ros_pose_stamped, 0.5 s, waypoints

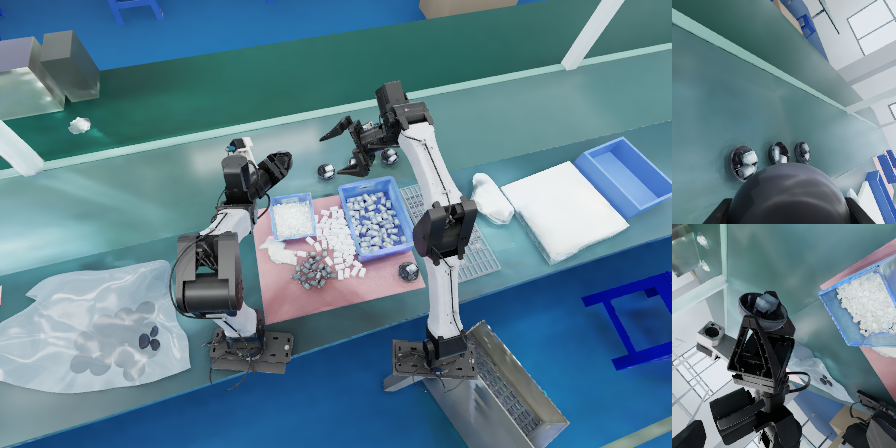R 423 60 248, -4 85 -53, -46 -49 -74, 91. L 449 199 178, 87 -41 -26, -4 -60 80, 60. Camera -151 32 940, 48 1 -88, 7 -100 2
right_pose: {position: {x: 0.4234, y: 0.0600, z: 0.2482}, orientation: {x: -0.853, y: 0.196, z: 0.132, w: 0.466}}
right_gripper: {position: 0.0914}
left_pose: {position: {x: 0.4487, y: 0.1992, z: 0.1779}, orientation: {x: 0.767, y: 0.209, z: 0.462, w: 0.393}}
left_gripper: {position: 0.0595}

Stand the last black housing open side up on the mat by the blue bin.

right_pose: {position: {x: 0.3761, y: 0.0765, z: 0.2870}, orientation: {x: -0.795, y: 0.228, z: 0.264, w: 0.496}}
left_pose: {position: {x: 0.3642, y: 0.1533, z: 0.2605}, orientation: {x: 0.648, y: 0.104, z: 0.516, w: 0.550}}
left_gripper: {position: 0.0482}
